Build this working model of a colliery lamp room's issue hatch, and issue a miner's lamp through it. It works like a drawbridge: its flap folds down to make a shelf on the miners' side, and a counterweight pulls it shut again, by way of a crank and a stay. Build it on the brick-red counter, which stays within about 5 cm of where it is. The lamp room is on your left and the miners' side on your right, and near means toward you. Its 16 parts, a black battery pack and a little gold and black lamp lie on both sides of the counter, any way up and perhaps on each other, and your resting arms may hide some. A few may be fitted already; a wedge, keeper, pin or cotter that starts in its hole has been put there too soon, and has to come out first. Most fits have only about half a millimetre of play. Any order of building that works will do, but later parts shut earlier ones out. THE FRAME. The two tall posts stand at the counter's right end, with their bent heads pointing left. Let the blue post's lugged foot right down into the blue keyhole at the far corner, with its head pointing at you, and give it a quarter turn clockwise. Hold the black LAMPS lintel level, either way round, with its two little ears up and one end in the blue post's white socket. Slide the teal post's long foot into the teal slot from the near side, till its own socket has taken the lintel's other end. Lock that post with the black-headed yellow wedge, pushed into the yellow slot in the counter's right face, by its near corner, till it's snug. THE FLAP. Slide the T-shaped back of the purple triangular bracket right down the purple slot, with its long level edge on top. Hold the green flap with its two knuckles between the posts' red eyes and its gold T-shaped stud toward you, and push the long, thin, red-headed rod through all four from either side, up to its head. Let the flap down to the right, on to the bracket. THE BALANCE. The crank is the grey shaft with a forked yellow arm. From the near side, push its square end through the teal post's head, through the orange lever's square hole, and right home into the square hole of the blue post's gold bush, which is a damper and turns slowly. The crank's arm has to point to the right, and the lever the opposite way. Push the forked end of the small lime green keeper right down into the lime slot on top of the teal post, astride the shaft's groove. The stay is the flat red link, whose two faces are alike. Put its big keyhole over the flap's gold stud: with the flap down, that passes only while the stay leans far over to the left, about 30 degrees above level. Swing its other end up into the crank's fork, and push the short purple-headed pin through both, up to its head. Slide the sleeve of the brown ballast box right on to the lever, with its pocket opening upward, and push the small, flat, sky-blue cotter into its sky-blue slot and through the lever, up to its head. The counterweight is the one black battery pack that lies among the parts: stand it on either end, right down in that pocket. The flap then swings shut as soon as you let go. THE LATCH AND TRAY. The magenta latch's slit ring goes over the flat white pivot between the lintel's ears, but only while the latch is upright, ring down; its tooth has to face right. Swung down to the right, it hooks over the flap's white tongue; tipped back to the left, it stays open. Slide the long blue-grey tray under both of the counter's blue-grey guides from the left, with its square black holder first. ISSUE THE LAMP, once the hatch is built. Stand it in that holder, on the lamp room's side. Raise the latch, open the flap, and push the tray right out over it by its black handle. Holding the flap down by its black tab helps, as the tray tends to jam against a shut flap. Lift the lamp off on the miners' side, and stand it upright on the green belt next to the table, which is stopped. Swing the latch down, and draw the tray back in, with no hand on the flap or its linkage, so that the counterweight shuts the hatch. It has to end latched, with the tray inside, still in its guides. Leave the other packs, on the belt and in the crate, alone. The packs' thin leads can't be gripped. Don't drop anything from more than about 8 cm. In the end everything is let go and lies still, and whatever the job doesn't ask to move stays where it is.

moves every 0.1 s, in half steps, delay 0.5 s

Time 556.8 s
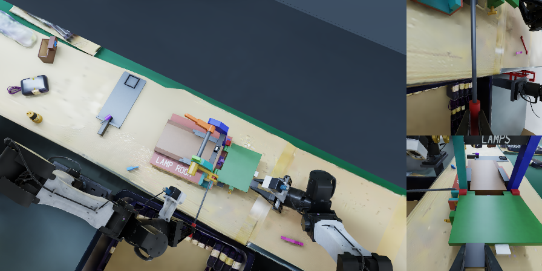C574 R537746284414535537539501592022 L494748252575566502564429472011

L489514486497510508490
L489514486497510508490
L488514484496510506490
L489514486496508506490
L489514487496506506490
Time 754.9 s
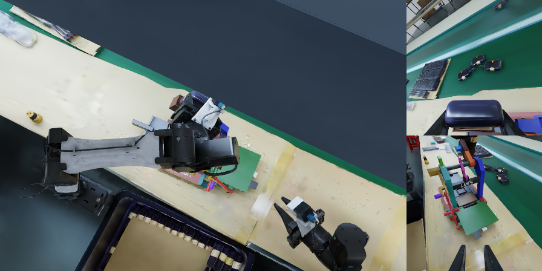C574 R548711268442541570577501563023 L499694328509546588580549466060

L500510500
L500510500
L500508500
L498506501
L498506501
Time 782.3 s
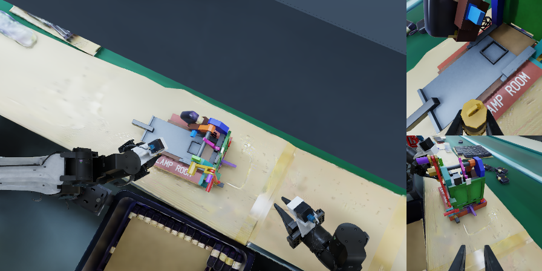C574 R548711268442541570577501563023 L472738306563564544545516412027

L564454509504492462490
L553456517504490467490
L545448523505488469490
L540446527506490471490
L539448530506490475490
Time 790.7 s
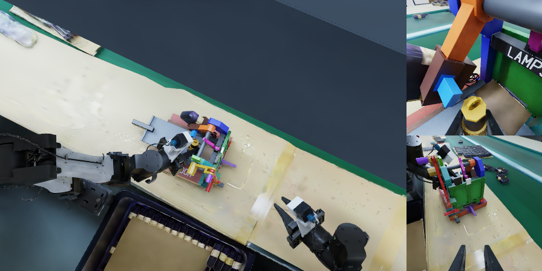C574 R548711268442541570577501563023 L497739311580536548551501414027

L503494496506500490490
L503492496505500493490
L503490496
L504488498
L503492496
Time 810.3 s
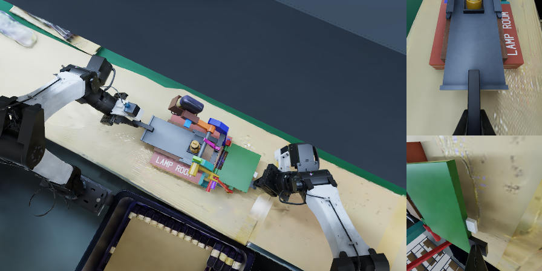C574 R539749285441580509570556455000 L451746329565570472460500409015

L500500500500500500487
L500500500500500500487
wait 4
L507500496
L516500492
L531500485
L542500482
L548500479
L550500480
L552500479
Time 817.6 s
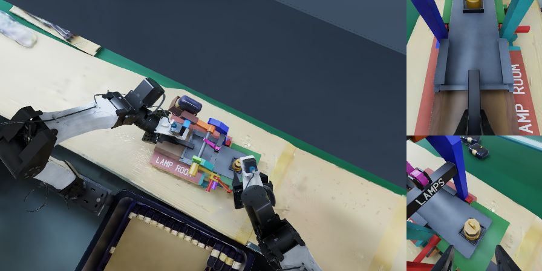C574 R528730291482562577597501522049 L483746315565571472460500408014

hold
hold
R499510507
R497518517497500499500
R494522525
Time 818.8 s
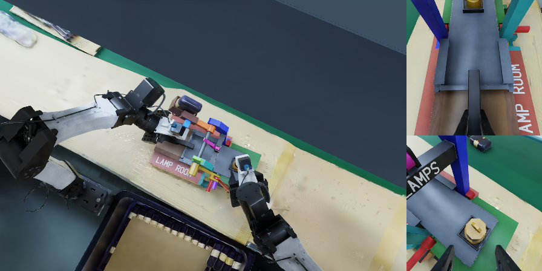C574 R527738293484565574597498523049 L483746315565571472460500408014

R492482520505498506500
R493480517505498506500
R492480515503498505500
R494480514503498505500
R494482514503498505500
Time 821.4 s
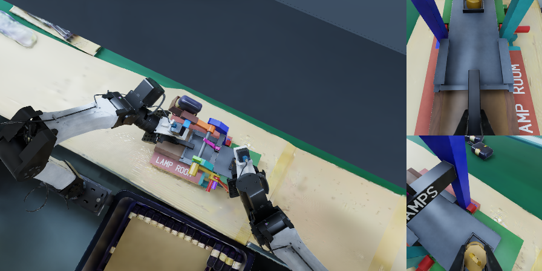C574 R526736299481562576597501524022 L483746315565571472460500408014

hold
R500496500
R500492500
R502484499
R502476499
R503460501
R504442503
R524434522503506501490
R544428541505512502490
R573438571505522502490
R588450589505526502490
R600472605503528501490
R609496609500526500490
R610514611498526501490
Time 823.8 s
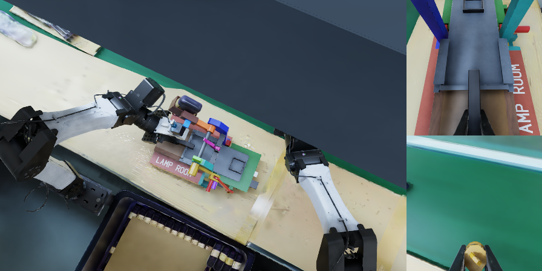C574 R569740340514565575598499482022 L483746315565571472460500408014

R501516515510502502490
R501524511508502503490
R501532506505502502490
R503524505
R503512505
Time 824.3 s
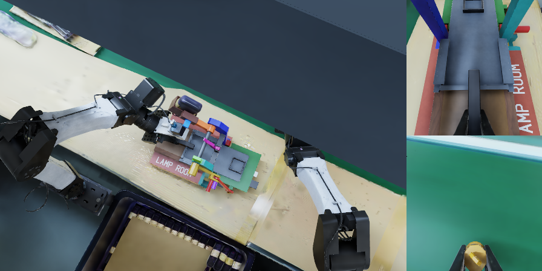C574 R571748343515564575598500480022 L483746315565571472460500408014

R503500505507502501490
R503496505507502501490
R502498504
R502496504
R502498504
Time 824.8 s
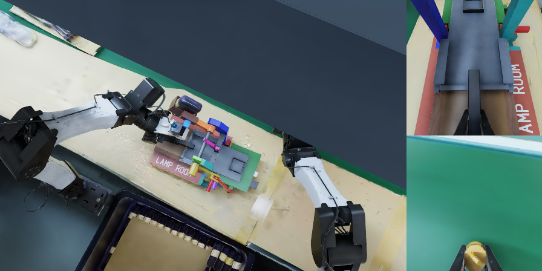C574 R571753343515564575598500480022 L483746315565571472460500408014

hold
hold
R501504497
R501504497
R501504497
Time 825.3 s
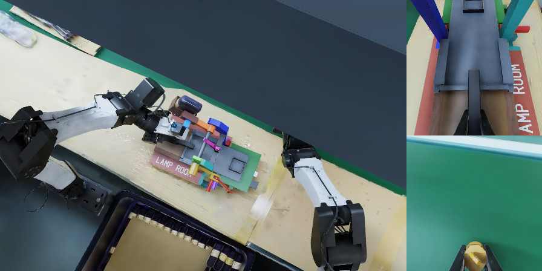C574 R571752344516562577598501479022 L483746315565571472460500408014

hold
hold
R500504500
R499506498
R499510498
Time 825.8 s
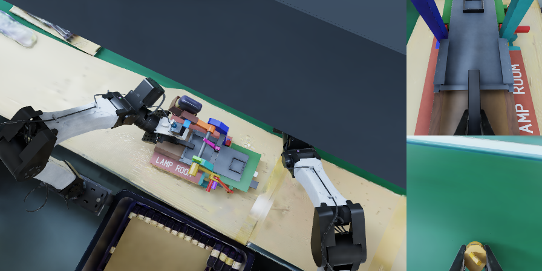C574 R571752344516561577598501479022 L483746315565571472460500408014

R500510500
R498508501
R499506503
R499504503
R499504503
R498506501
R498508501
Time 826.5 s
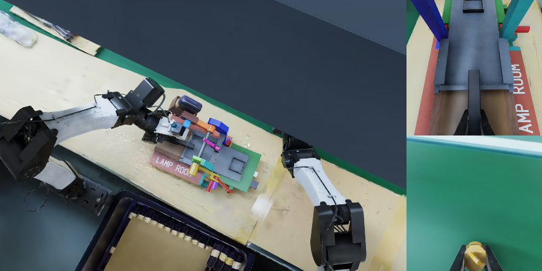C574 R572754344516562577598501479022 L483746315565571472460500408014

R500510500
R499512498
R499516498
R498518496
R498520496
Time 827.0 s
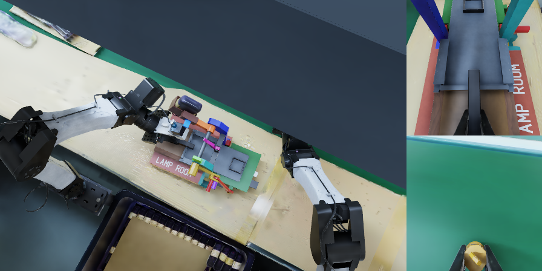C574 R572755344516561577598501479022 L483746315565571472460500408014

R499524494
R498526492494498501490
R500500500500500500490
R500500500
hold
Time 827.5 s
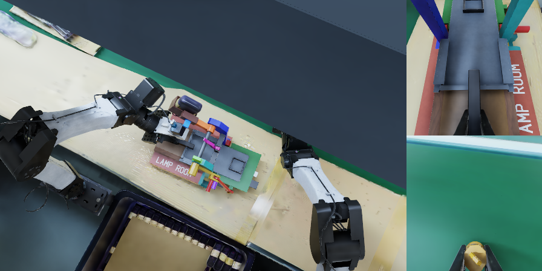C574 R572754345516560579598502479022 L483746315565571472460500408014

hold
R500500500500500500526
R500502500500500500526
R500502500500500500522
hold
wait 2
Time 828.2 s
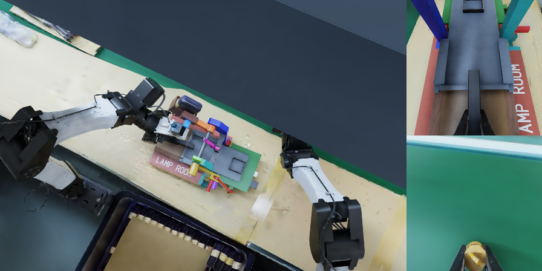C574 R572754346516559579598502479024 L483746315565571472460500408014

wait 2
R497494490
R494486483
R490476467
R485454460
R485422456507500501500
R479398457512498501500
R478408473512498501500
R481436485509498500500
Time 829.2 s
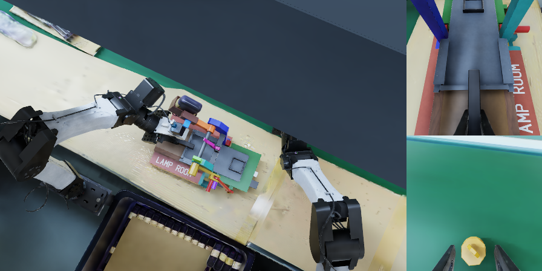C574 R572759342517562577598501478047 L483746315565571472460500408014

R488464495
R490478494
R490476494
R490476494
R491476495
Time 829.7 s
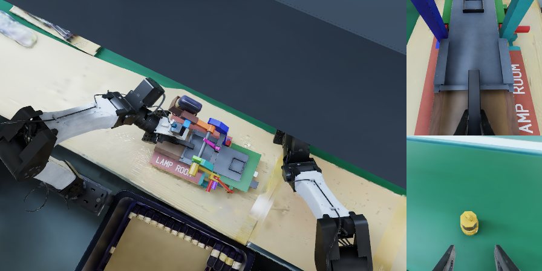C574 R571749336517560578597501478047 L483746315565571472460500408014

R493476499
R496482502
R498492501
hold
hold
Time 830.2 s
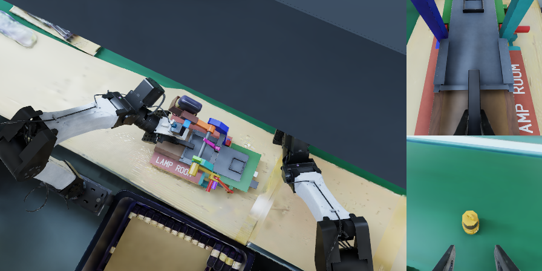C574 R570749334517560578598501478047 L483746315565571472460500408014

hold
hold
R487474495498498505500
R473448491498498510500
R453410485496496515460
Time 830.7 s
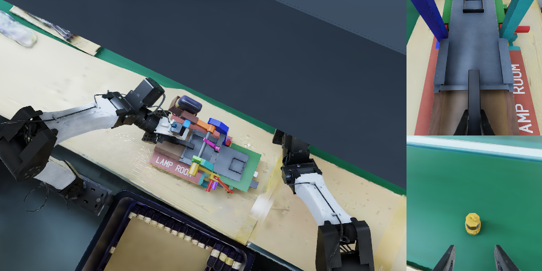C574 R570747334517559579598501478047 L483746315565571472460500408014

R437378489499496521460
R421362483495494527472
R413366473490492529495
R407384461480492532500
R403398452474492533500
R393414445469492533500
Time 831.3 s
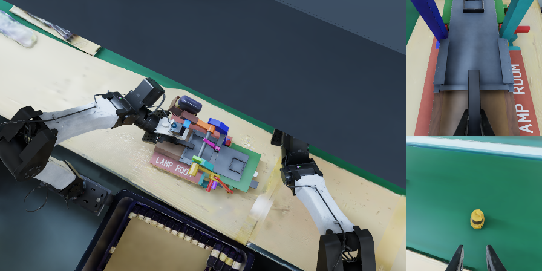C574 R565737332514561578598505479005 L483746315565571472460500408014

R388424439466494535500
R377444435459494535500
R368470435456496537500
R362526436445496533500
R358566433438496532500
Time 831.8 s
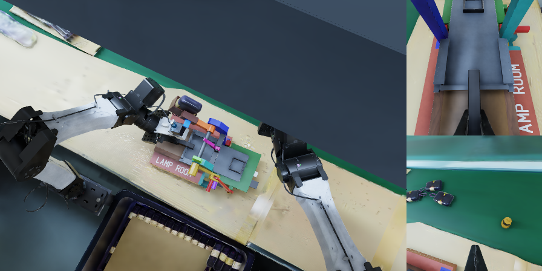C574 R546706330498563578596524483000 L483746315565571472460500408014

R377590440441498524500
R397594448446502522500
R430584461458504514500
R450570475468504511500
R463558484475502508500
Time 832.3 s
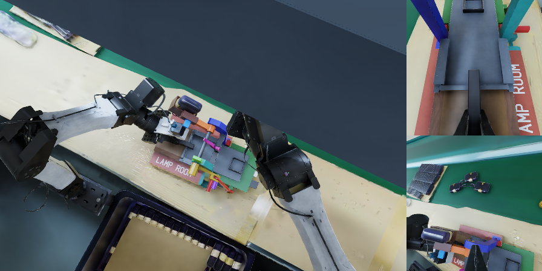C574 R518687320477569569588545484000 L483746315565571472460500408014

R464552491481500507500
R461552492483500506500
R458556492482498504500
R467556496486498503500
R479550502487498502500
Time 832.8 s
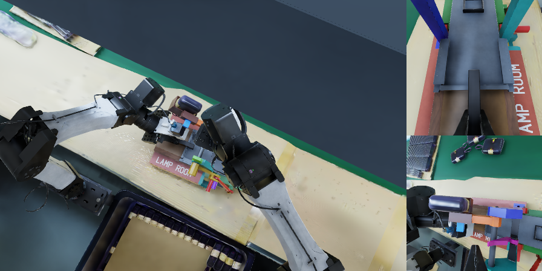C574 R503697312470579553583549473000 L483746315565571472460500408014

R489540505491498500500
R490530507494498501500
R490530507494498501500
R490530507494498501500
R493528508495498498500
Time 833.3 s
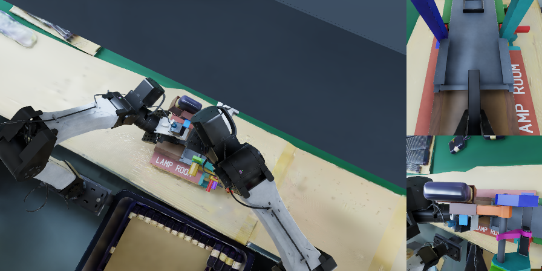C574 R498701310468581549581550470000 L483746315565571472460500408014

R495528507495498498500
R498516505
hold
R502488499
R502488499
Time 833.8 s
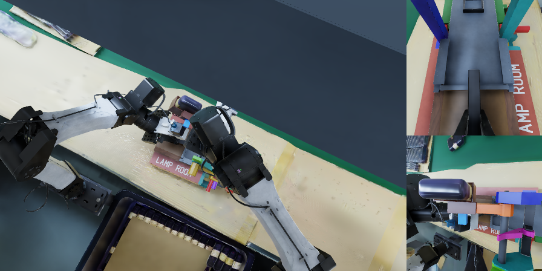C574 R497702310467582547581550470000 L483746315565571472460500408014

R502488499
R502488499
R502488499
R502490499
R502492499
R502494499
R502496499
hold
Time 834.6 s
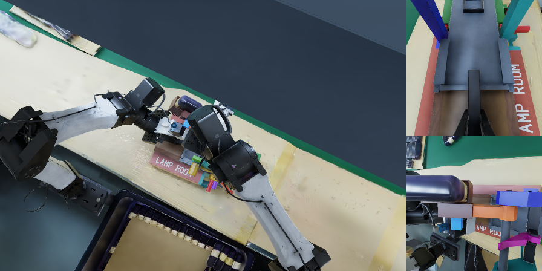C574 R496706311467583545582549469000 L483746315565571472460500408014

hold
hold
hold
R502510499
R501522502
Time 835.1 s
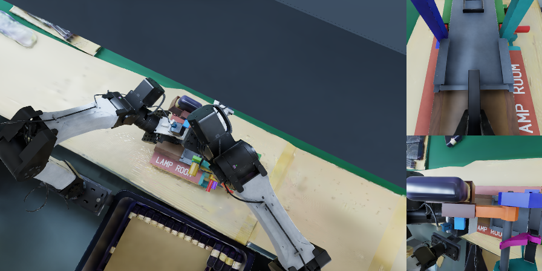C574 R496705311467583546582549470000 L483746315565571472460500408014

R499528503
R495520504
R495504507508500503500
R495496507509500505500
R504488505509500505500
R512486503508502503500
R519484498506500504500
R523484498506502504500
R528484498506502504500
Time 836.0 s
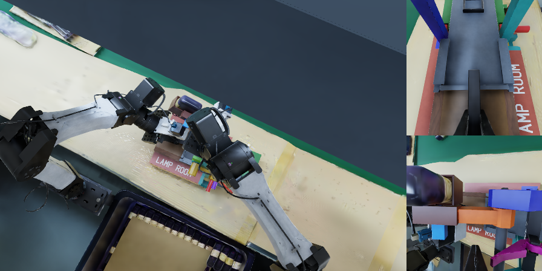C574 R497713310469585543583546468000 L483746315565571472460500408014

R527484496506502504500
R530484492
R531486491
R537486489
R539488488
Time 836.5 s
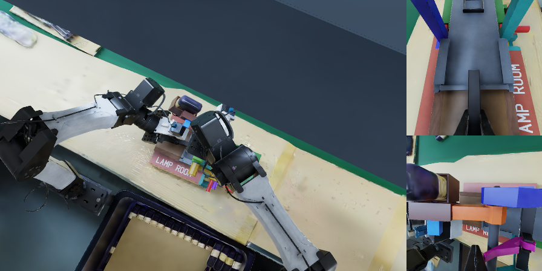C574 R500712309469584544583547469000 L483746315565571472460500408014

R538488486
R535486485
R533492486
R534496488
R532502489
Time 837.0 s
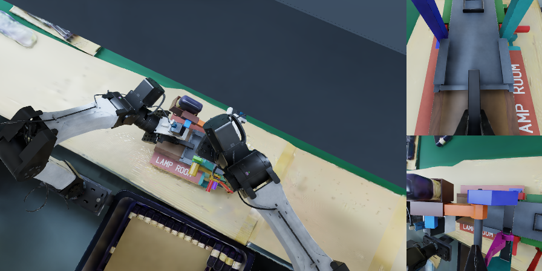C574 R506710306469584545582547469000 L483746315565571472460500408014

R532506489
R529510490
R527514491
R523516493
R522520494
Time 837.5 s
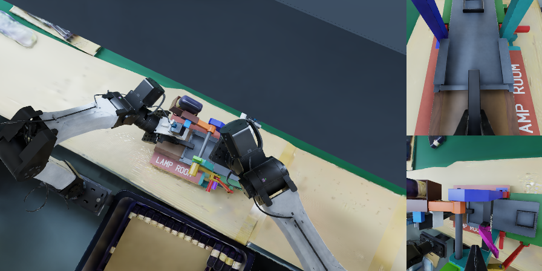C574 R514709303469584545582547468000 L483746315565571472460500408014

R513512498504498505500
R504502503504498505500
R496494506504498505500
R497494504
R497496504
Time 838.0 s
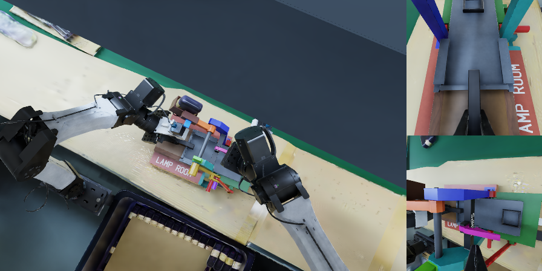C574 R521714300470584545582546468000 L483746315565571472460500408014

R499496503
R499496503
hold
hold
hold
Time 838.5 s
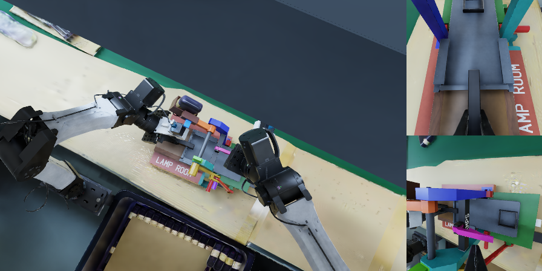C574 R521714300469584545582547469000 L483746315565571472460500408014

hold
hold
hold
hold
R513482489502498499500
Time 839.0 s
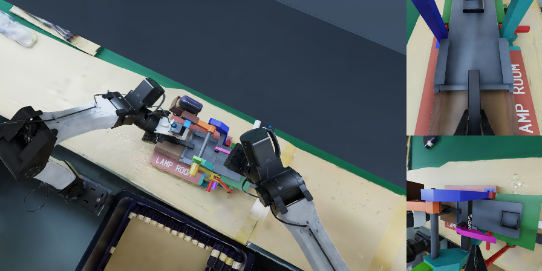C574 R521713300468583546582549469000 L483746315565571472460500408014

R523462480
R531458467513490494500
R535466458522482489500
R538482450533470482500
R542488453543460479500
R545490456555454475500
R545484460564448476500
R541484460568444476500
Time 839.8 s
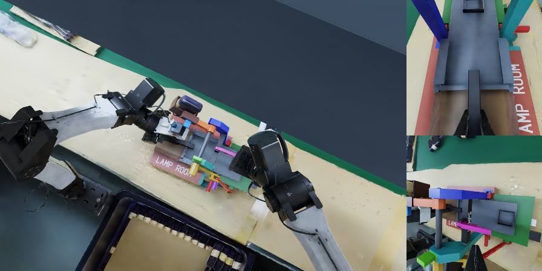C574 R525708296467580549583550475000 L483746315565571472460500408014

R537484462573442476500
R532488465568442476500
R525492465566444476500
R516492470558446478500
R510496471553450481500
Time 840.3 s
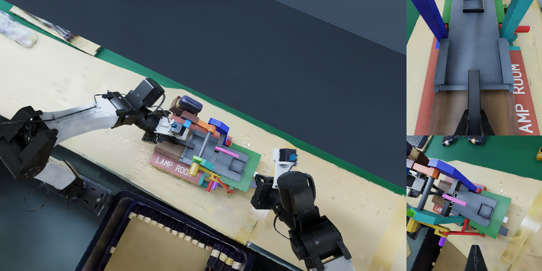C574 R537709282463570562591540510000 L483746315565571472460500408014

R507496472548454483500
R506500471544456485500
R498496481532466489500
R487492491520474495500
R481490498510482497500
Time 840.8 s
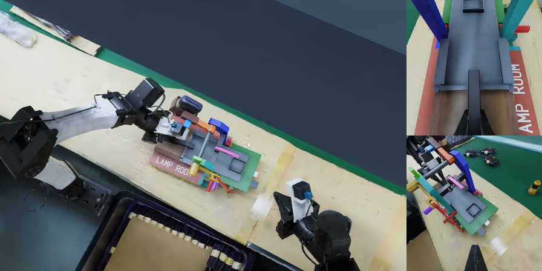C574 R547711272453552572587517545000 L483746315565571472460500408014

R485494501504488500500
R487498502503492501500
R490498503501494502500
R493500504
R495502503
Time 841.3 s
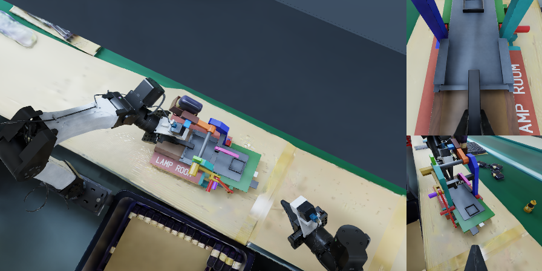C574 R549711268445542572580501560000 L483746315565571472460500408014

R496500500
hold
hold
hold
hold
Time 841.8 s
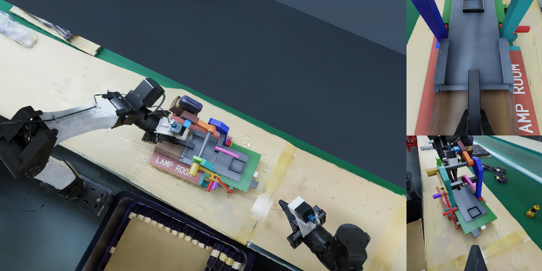C574 R548711268443542571578501563000 L483746315565571472460500408014

hold
L493500504
L484500508
L469502513
L453500523
L440502527
L431502527
L429500528
